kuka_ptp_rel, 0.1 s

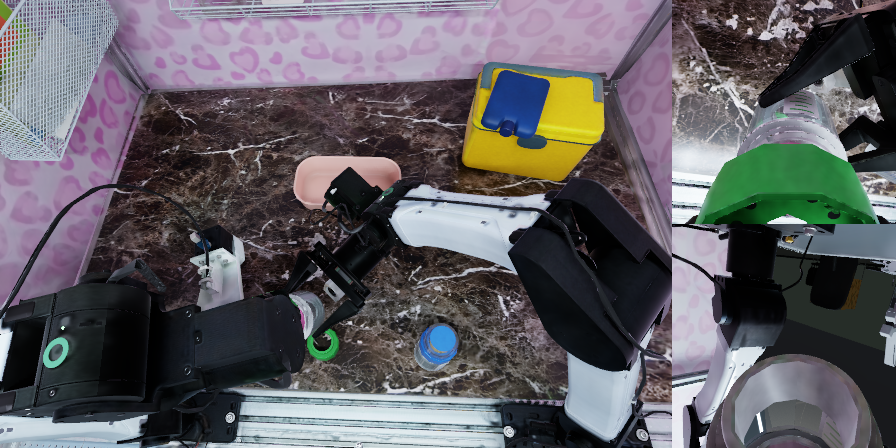R joints 47 116 75 -35 -80 95, 139 90 151, -69 70 -17, -68 -72 -15, 66. L joints -78 64 71 -81 -22 -90, 102 116 235, 40 -17 -90, 20 -94 27, 68. Camera -4 -8 699, 46 9 -88, 4 -100 -8

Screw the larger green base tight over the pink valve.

R: GRIP(24.3)
L: PTP_REL {A1 -0.26, A2 0.07, A3 -0.49, A4 0.44, A5 -0.08, A6 -0.32}
L: GRIP(27.1)
